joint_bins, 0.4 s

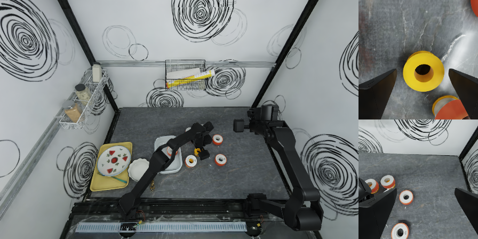R joints 1 70 75 -45 -1 -1, 351 -293 308, 77 4 -64, 5 -100 0, 85. L joints -47 144 127 -67 3 23, 339 -74 31, 3 -12 -99, -94 -34 2, 74. Camera -123 58 896, 64 -1 -77, -1 -100 0

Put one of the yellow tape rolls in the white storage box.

128 128 128 128 128 128 251 127 130 126 131 126 128 127
